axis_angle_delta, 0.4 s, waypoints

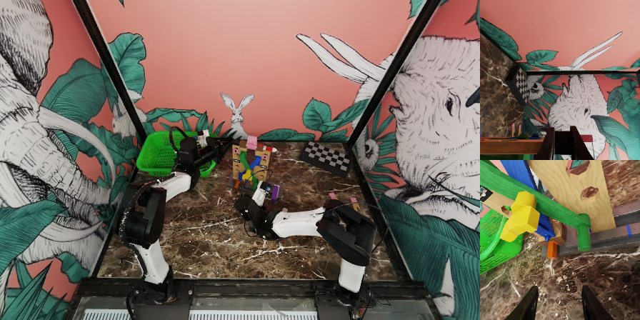R 335 20 98, 87 15 -47, -15 -82 -55, 44. L 479 92 276, 63 -78 1, -1 0 100, 16. Camera -122 54 879, 64 0 -77, 1 -100 1

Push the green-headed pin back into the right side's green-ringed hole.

right position: 2.2 -3.0 -0.6; rotation: -0.39 -0.34 -0.85 7.6; gripper: 4.4
left position: 0.0 0.0 0.0; rotation: 0.17 -0.11 -0.98 0.1; gripper: 1.4
